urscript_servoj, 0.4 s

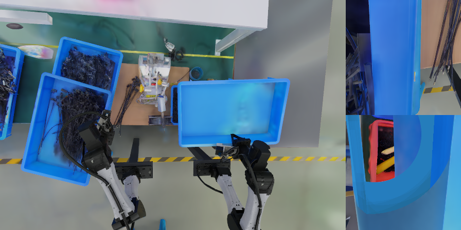R joints -4 63 73 -74 -5 -98, 238 -230 244, 45 6 -89, 88 10 46, 10. L joints 25 83 77 -67 0 41, 278 362 186, 27 13 -96, -24 -95 -20, 11. Camera 422 185 1099, -9 -15 -98, 1 -99 15
servoj([-0.0668, 1.0978, 1.2797, -1.2919, -0.0860, -1.7182]) # right
rq_move(228) # right
servoj([0.4343, 1.4415, 1.3357, -1.1690, 0.0004, 0.7150]) # left
rq_move(225) # left

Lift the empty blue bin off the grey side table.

servoj([0.0230, 1.1521, 1.3323, -1.2755, -0.2098, -1.7956]) # right
rq_move(255) # right
servoj([0.3046, 1.6532, 1.5308, -1.1723, -0.1233, 0.6342]) # left
rq_move(255) # left
